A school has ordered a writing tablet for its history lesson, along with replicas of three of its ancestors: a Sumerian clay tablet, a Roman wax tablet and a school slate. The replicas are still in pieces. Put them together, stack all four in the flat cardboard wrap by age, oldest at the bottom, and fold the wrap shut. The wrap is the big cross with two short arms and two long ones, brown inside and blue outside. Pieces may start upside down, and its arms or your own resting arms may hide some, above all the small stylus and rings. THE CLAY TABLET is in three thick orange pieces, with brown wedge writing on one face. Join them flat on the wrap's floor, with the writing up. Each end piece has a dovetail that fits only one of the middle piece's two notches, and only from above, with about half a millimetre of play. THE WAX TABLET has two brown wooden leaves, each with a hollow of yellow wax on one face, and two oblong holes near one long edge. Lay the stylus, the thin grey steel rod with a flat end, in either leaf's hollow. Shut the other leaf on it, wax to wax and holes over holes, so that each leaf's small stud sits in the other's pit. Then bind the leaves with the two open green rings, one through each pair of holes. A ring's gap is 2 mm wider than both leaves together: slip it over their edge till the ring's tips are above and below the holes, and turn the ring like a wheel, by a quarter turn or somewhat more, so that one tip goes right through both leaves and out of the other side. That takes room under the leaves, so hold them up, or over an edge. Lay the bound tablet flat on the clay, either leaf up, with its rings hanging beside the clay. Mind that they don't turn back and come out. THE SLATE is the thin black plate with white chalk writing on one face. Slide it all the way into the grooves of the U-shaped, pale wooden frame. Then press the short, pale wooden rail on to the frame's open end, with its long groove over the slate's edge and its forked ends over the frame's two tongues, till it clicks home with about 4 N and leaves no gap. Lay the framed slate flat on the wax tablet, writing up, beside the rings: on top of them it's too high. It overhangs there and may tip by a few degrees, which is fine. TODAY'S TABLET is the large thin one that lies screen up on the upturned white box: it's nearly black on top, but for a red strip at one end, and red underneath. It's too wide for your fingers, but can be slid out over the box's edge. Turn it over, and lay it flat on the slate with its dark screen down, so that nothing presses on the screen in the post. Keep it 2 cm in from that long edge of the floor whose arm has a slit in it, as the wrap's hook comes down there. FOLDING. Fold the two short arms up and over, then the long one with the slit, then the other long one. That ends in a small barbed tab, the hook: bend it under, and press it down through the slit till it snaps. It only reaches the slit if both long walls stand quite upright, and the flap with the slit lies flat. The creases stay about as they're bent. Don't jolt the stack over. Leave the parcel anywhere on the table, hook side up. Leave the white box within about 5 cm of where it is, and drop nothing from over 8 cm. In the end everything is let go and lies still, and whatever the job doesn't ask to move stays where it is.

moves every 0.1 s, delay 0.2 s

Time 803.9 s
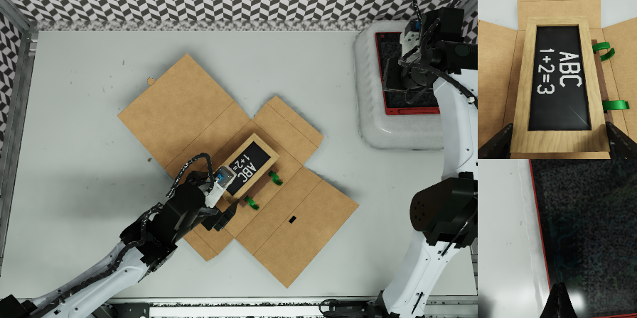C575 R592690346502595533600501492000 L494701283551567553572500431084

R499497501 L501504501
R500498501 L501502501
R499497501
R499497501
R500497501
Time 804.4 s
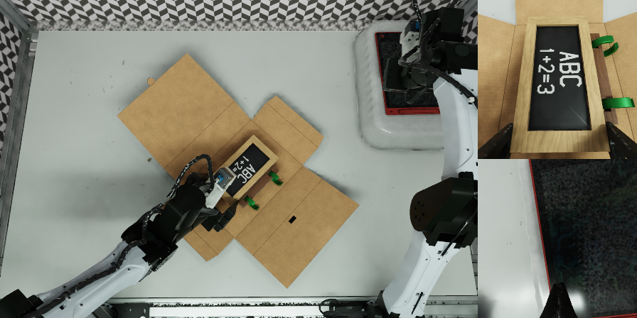C575 R592690346502595533600501492000 L494703283551568553572500431084

R499497501
R499497501
R499498501
R500497501
R500497501
R499497501
R500497501
R500498501
R499497501 L500500500500500500514
R499497501 L500500500500500500509
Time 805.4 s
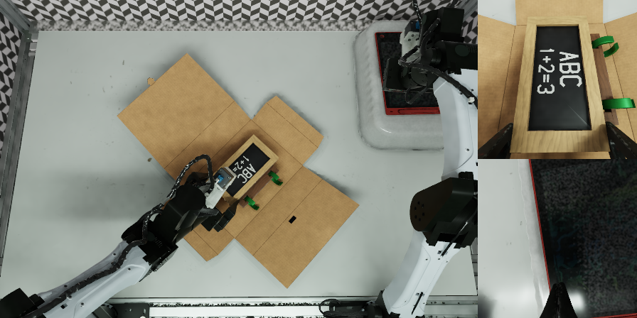C575 R592690346502595533600501492000 L494703283551567553572500431084

R499498501 L500500500500500500507
R499498501 L499501499
R500497501 L499502499
R500498501 L499502499
R499497501 L498502499
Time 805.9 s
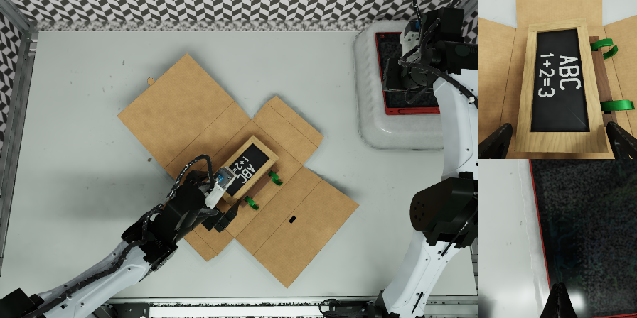C575 R592690346502594533600501492000 L494703283552567554572500431091

R499497501 L498502499
R499498501 L499502499
R499498501 L499502499
R500498501 L499502499
R499498501 L498502499
R500497501 L499502499
R500498501 L498502499
R499497501 L499502499
R500497501 L499502499
R499497501 L498502499
R499498501 L498502499
R499497501 L499502499
R500502501 L492494492
R500507501 L486486485
R500512501501501500500 L478476478
R500515500 L476470476
R500512501 L480481481498500502500
R500509502 L486498485495500504500
R501508502 L491510489494500505500
R500509500 L493511492495500504500
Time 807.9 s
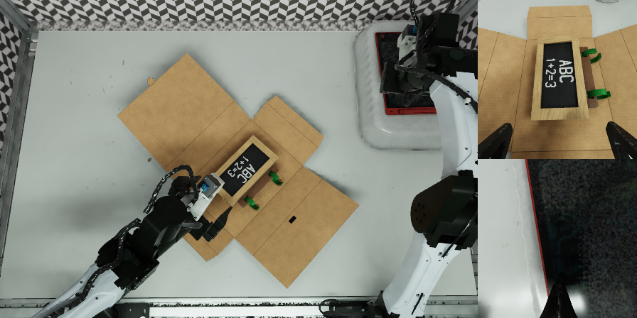C575 R592694346502594533600501491000 L488691277553563556572501431091

R500510499 L495507494496500503500
R500510498 L496505495497500502500
R500510498 L496504496497500502500
R502510493 L497503496
R503510487 L497503496
